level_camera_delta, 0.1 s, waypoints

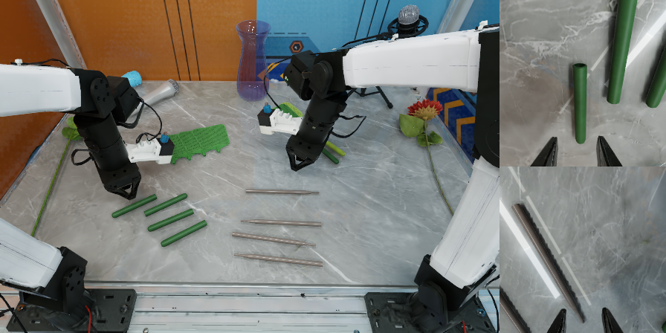R 107 463 449, -18 98 8, 47 1 88, 29. L -257 479 382, 0 100 -1, 54 -1 -84, 31. Camera 541, 0 73 68, 100 0 0

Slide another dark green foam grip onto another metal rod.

R464503396503455505501 L500500500500501501501
